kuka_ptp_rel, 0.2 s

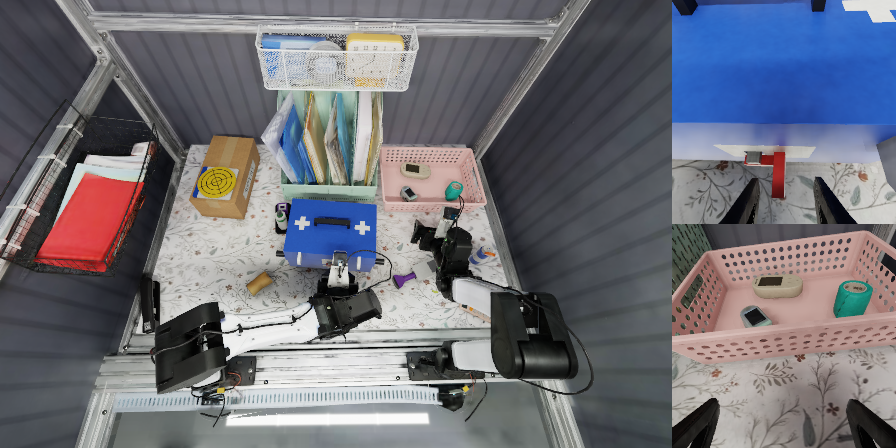R joints -2 88 24 37 1 7, 388 -318 81, 90 -5 -44, -11 -99 -10, 92. L joints -73 102 62 -24 -51 -54, 237 -20 97, 81 -4 -58, -7 -100 -4, 41. Camera 1 1 850, 46 -2 -89, -3 -100 1

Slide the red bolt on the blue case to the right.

L: PTP_REL {A1 -0.08, A2 0.94, A3 1.46, A4 -0.94, A5 -0.03, A6 -0.44}
L: GRIP(39.6)
